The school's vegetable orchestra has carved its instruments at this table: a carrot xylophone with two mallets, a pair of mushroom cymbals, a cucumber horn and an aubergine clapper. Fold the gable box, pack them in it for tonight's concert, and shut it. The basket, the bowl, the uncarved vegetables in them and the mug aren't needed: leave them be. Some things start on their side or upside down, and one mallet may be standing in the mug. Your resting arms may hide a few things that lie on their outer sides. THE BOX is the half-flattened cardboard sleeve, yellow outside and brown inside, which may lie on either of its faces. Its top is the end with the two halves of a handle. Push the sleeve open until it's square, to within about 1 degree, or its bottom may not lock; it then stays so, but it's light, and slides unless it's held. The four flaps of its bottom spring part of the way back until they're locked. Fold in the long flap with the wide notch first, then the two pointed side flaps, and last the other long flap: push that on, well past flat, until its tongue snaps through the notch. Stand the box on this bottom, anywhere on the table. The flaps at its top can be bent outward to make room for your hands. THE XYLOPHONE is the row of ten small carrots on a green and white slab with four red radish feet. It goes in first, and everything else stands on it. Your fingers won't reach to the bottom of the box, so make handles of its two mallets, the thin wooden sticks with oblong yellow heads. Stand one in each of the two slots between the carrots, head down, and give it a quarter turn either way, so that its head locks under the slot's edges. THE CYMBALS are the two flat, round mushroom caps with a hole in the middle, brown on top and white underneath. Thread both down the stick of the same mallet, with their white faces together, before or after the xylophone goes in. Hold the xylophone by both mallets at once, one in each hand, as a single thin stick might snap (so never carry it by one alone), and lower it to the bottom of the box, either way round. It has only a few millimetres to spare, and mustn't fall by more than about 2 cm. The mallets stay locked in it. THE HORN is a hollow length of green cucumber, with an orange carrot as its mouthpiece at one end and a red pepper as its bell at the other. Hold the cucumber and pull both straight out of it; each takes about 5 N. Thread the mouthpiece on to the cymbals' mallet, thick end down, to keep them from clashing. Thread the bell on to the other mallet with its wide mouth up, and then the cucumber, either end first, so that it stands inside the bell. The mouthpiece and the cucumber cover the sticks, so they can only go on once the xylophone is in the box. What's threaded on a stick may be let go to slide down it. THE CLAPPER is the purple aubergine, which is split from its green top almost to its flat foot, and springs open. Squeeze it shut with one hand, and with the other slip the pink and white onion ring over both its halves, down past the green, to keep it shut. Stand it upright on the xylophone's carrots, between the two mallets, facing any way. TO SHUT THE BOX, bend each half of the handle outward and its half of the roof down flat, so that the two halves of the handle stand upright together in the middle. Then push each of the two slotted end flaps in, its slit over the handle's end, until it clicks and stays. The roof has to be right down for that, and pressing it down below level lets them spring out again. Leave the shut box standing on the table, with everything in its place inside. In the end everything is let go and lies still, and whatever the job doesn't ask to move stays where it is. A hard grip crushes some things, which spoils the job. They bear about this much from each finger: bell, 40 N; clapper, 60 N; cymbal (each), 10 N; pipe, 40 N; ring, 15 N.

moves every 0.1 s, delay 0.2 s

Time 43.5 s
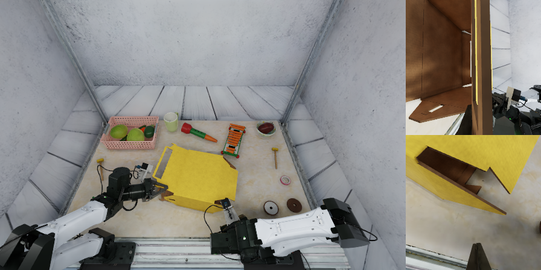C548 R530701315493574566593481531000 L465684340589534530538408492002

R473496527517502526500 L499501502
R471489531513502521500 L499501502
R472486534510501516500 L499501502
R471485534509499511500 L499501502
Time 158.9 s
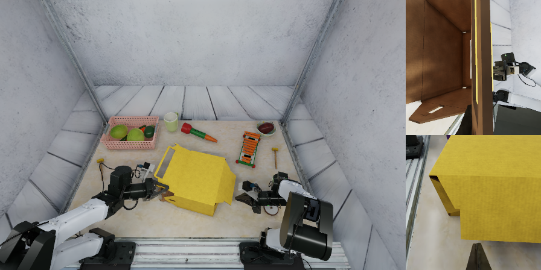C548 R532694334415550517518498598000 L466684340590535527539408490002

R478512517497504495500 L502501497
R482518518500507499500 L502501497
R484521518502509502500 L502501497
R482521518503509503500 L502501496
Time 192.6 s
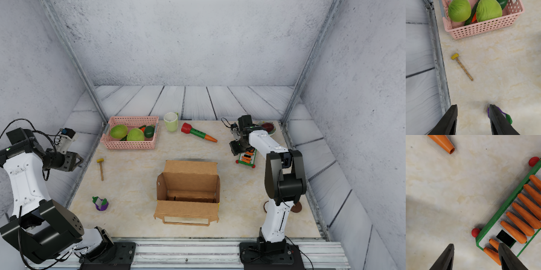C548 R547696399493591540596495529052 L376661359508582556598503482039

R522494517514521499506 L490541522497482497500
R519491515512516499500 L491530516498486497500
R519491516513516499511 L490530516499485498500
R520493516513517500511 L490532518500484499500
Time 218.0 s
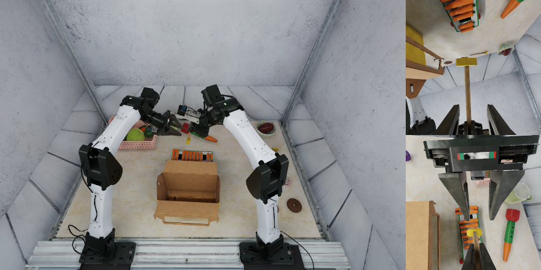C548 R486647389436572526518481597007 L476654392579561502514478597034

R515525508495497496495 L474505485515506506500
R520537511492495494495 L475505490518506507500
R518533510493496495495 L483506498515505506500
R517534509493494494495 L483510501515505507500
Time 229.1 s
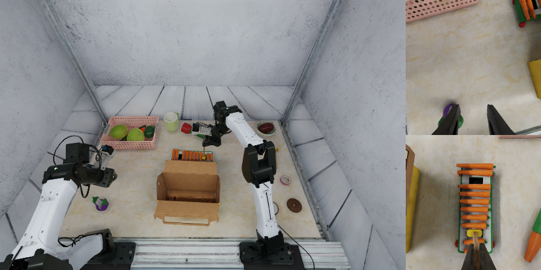C548 R501683396444583501502501600007 L408673348512587547597500475034

R502509502
R502509502
R502509502
R502509502
R502509502
R502509502
R502499501
R502489501
R502489502
R502491502
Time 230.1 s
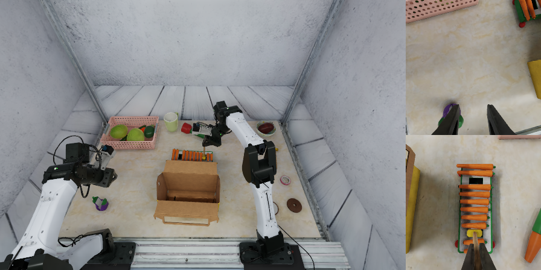C548 R501683396444583500502501600007 L408673348512587547597500475034

R502496500499501499494
R503499499498502498494
R503500499498502498494
R503499499
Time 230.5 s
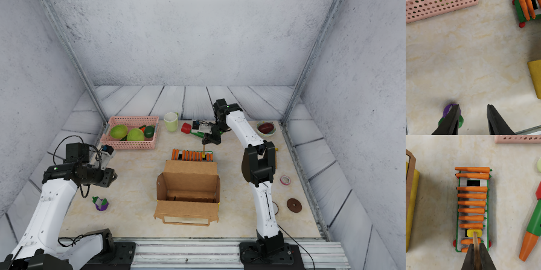C548 R501680397444583502501499600007 L408673348512587547597500475034

R504499500
R503500500
R503500501
R503501500
R503501501
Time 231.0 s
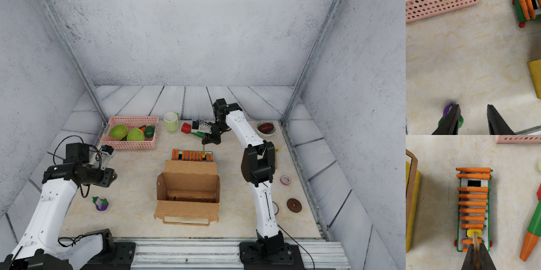C548 R501680397444583501502500600007 L408673348512587547597500475034

R503501501
R502501501
hold
hold
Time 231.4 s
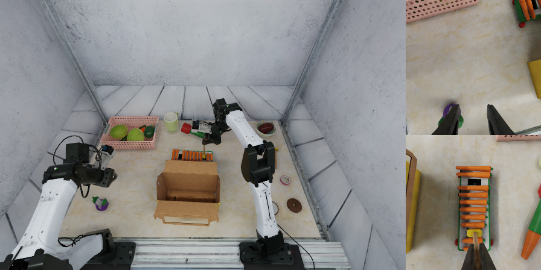C548 R501680397445583501503501600007 L408673348512587547597500475034

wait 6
R500502499
R500505499
R500507499
R500505501
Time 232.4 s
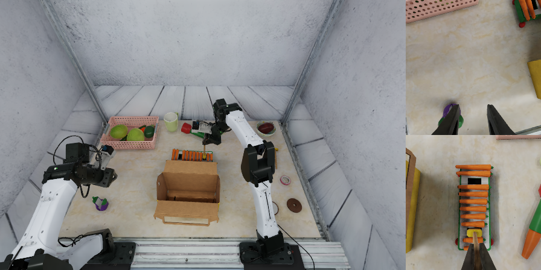C548 R502681397446584500503502600007 L408673348512587547597500475034

R500503502
R500504502
R499504502
R499504502
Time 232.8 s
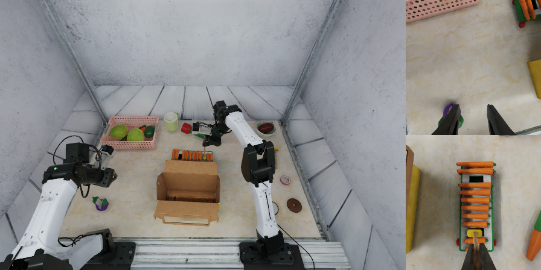C548 R502683396446584500503502600007 L408673348512587547597500475034

R499504502
R499504502
R499504503
R500504503
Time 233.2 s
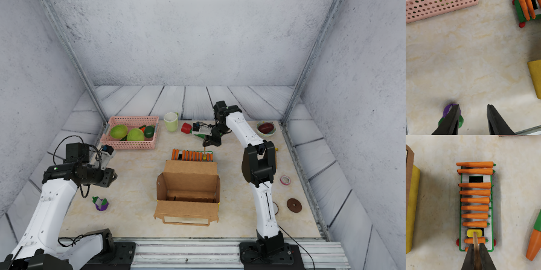C548 R502683396445584500503502600007 L408673348512587547597500475034

R500504503
R500504503
R499504503
R499504502
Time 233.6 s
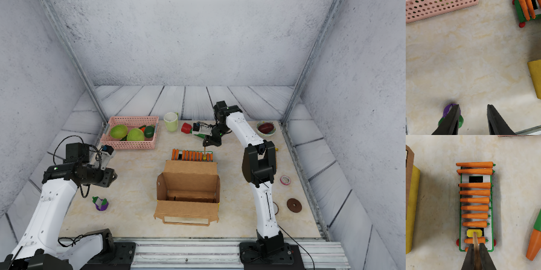C548 R502683396445583500503502600007 L408673348512587547597500475034

R499504502
R499504502
R499504503
R499504503
R500497502
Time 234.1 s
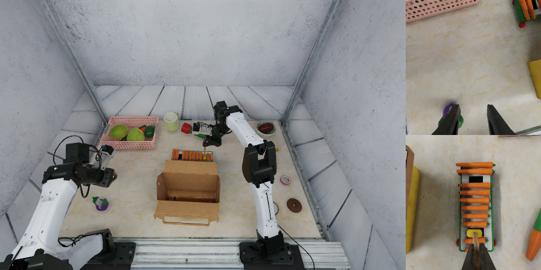C548 R502683396445583500503502600007 L408673348512587547597500475034

R500489502
R499489503
R498489503
R497491498
R495492495499498500494
R496492494
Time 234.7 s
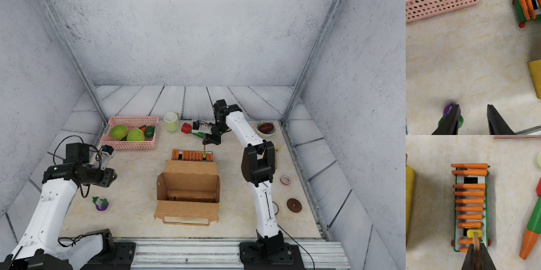C548 R502682399445583503504499600007 L408673348512587547597500475034

R496492495
R498491495
R498491495
R498491495
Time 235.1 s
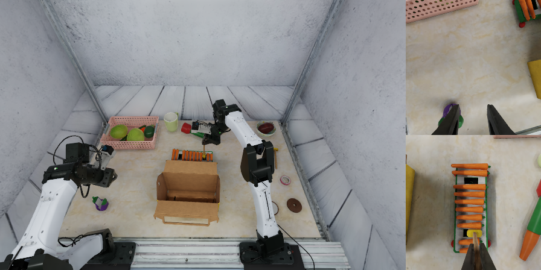C548 R501682399445584502503499600007 L408673348512587547597500475034

R498491495
R498492496
R498495496
R499498497
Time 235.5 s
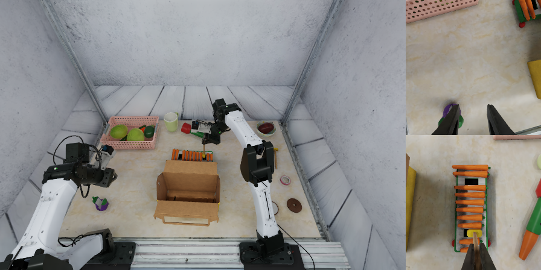C548 R501680398445584502503499600007 L408673348512587547597500475034

hold
hold
hold
hold
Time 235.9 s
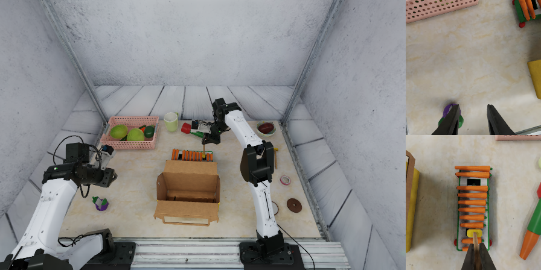C548 R501680397446584501502500600007 L408673348512587547597500475034

hold
R500500501
R502500501
R503500500
R503500500
R502503500
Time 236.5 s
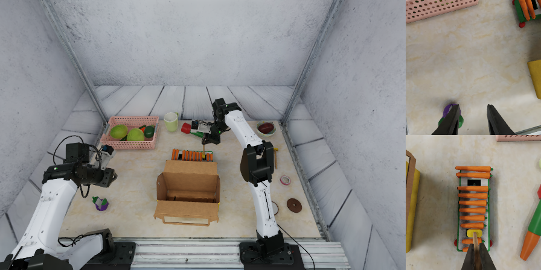C548 R501680397445584501502500600007 L408673348512587547597500475034

R502506500
R503508499
R503508500
R503507501
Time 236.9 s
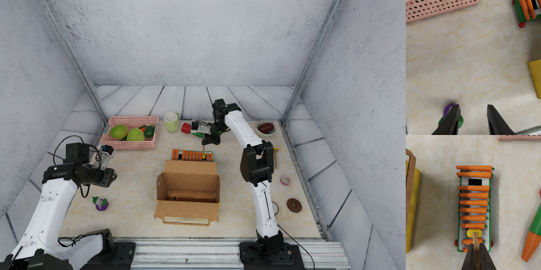C548 R501682397446584500501501600007 L408673348512587547597500475034

R502505501
R501504501
R501504501
R501504501
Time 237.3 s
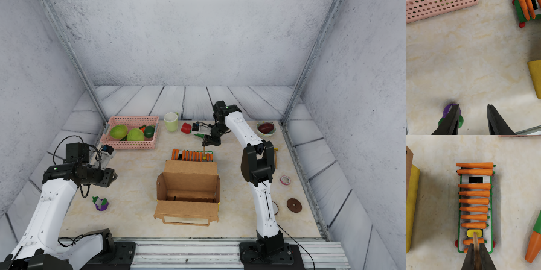C548 R501683397445584500502502600007 L408673348512587547597500475034

R501504501
R501504501
R501504501
R501504502
R500503502
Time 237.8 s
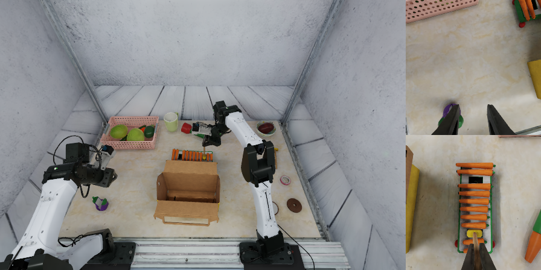C548 R501683397445583500502501600007 L408673348512587547597500475034

hold
hold
hold
R500500501500501500514
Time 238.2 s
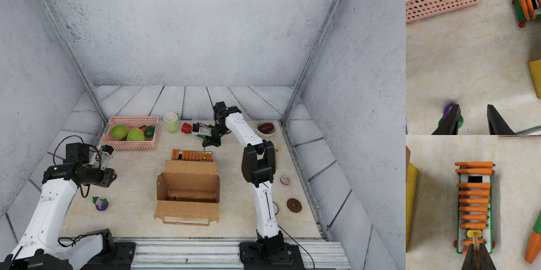C548 R501684397445583500502501600007 L408673348512587547597500475034

R500499501500501500507
hold
hold
hold
hold
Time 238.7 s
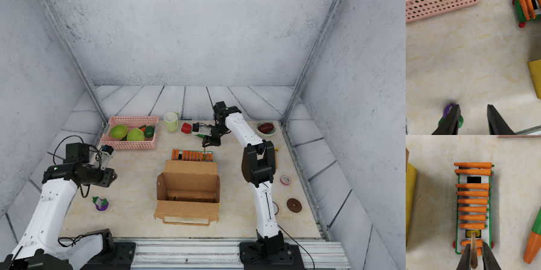C548 R501684397445583501502500600014 L408673348512587547597500475034

hold
R499501498499500499500
R497501497499499499500
R497501498499499500487
R498500499500499500487
R500500499500500500495
R500500499500500500495
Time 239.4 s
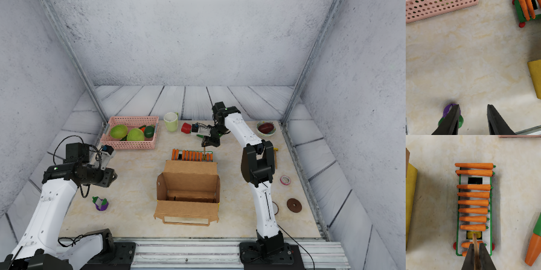C548 R500685397445583500501500600006 L408673348512587547597500475034

R500500499500500500495
R500500500500510500495
R501500500499521500495
R501500501499530500495
R500500503499536500495
R500500504498539500495
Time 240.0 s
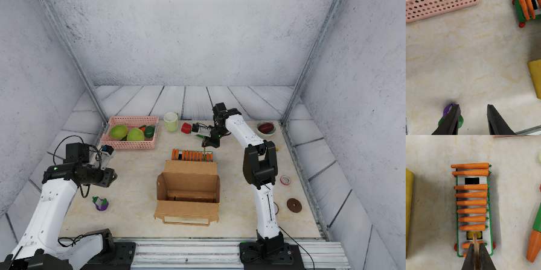C548 R501685397445583509515499599006 L408673348512587547597500475034

R500500504498540500495
R501500503497541501495
R502500503497541502495
R503501502497541502495
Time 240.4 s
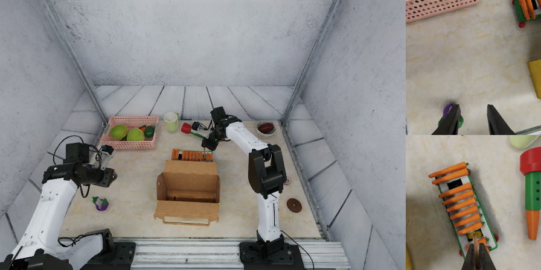C548 R501685398452583528549498587006 L408673348512587547597500475034

R503501500497541502495
R503501499498541502495
R503501498498541503495
R503501498498531503495
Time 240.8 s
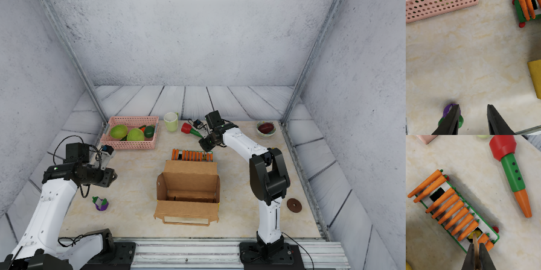C548 R502685399466583544578498563007 L408673348512587547597500475034

R503501497498520503495
R502501497498511503495
R501501496499505502495
R500501496499503501495
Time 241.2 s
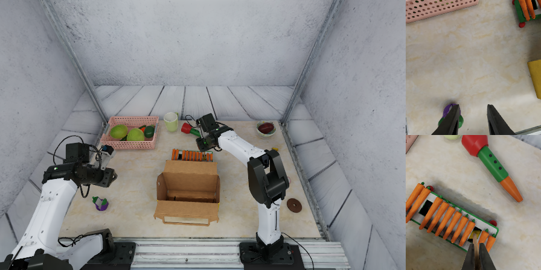C548 R503685399477583550590500543007 L408673348512587547597500475034

R499501495
R499500495
R499500496
R499501496
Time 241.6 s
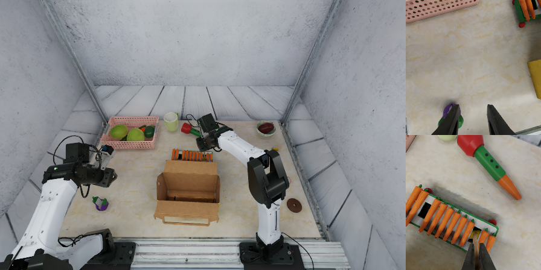C548 R503685399478583551592500540006 L408673348512587547597500475034

R499501496
R499501496
R499501496
R499500496
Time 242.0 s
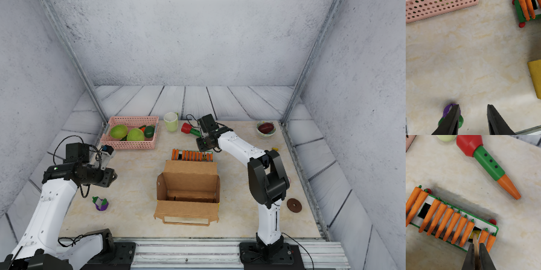C548 R503685399478583551592500539006 L408673348512587547597500475034

R499501497499507501495
R500502498499515501495
R501503499499522501495
R502503500499526501495
R502504501498528501495
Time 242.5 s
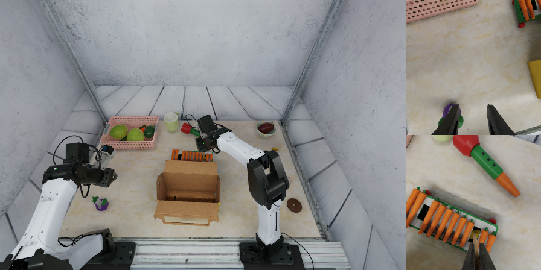C548 R503685398483583553595500530006 L408673348512587547597500475034

R503505504499529501495
R505504508500522501495
R506504509501515501495
R505504509501509500495
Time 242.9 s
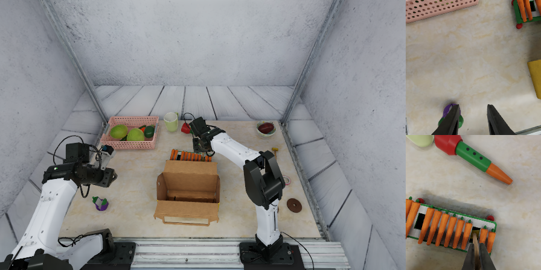C548 R502685396495584554600501507006 L408673348512587547597500475034

R503504509501506499495
R502504509501504499495
R502504510501503498495
R502504509
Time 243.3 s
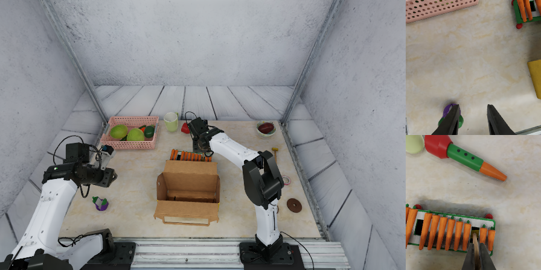C548 R503685396497584555600502501006 L408673348512587547597500475034

R501504508
R502504507
R502504507
R502504507
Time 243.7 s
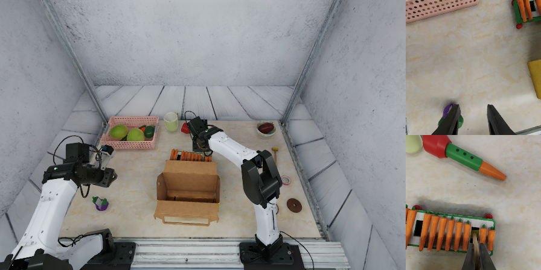C548 R503685396498584554600502501006 L408673348512587547597500475034

R502504507
R502504507
R502504507
R502504507
R502504507
R502504507
R502504507
R502504507502501500530
R502504506502501500530
R502502505501500500520
R502491504503500501500
R500484505504500502500
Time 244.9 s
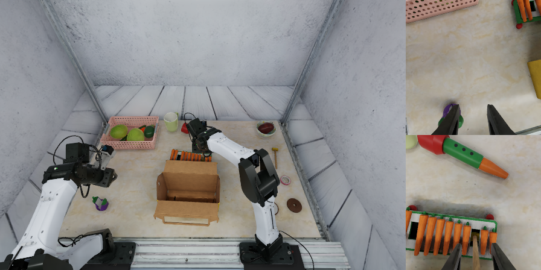C548 R503690397500586552600500500035 L408673348512587547597500475034

R501485504504500501500
R505469491503500501500
R508452479
R522453476501501499500
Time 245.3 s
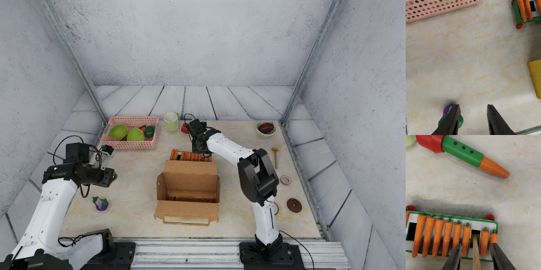C548 R502689397499585553600501500035 L408673348512587547597500475034

R535464479499502498500
R544482483496503496500
R551498484492503494500
R550502483491502494500
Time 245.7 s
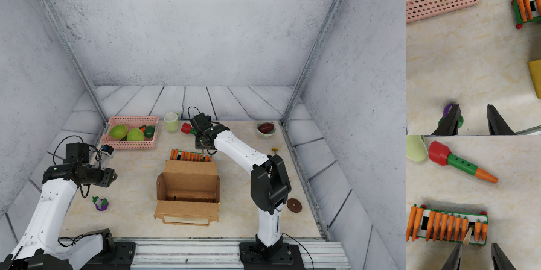C548 R510674393498582557600503498035 L408673348512587547597500475034

R546500482492500496500
R530498484494498497500
R529497484494497498500
R531497485493497498500
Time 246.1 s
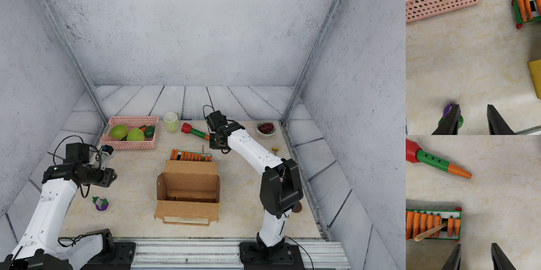C548 R526673390506585552600499491035 L408673348512587547597500475034

R538499482492498498500
R530499485494498499500
R529499484494497499500
R530500485493497499500
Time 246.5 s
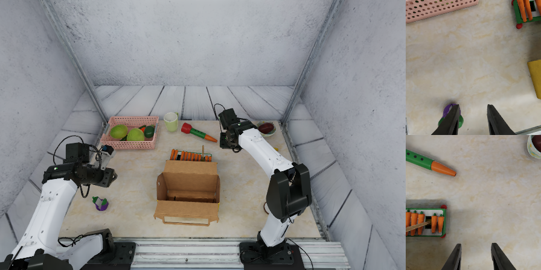C548 R538671389508587549599497489035 L408673348512587547597500475034

R536500484493497500500
R527500486494498500500
R526504488494497500500
R526509492494496500500
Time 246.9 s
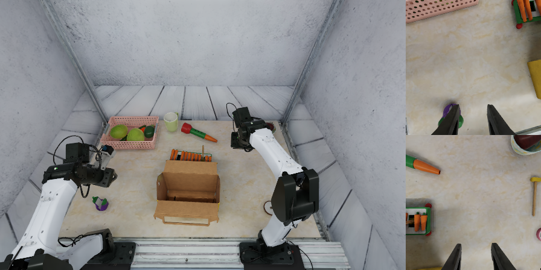C548 R550670387510588546599496486035 L408673348512587547597500475034

R531512494493497501500
R535517498494498501500
R531521503495497501500
R528527507494496501500
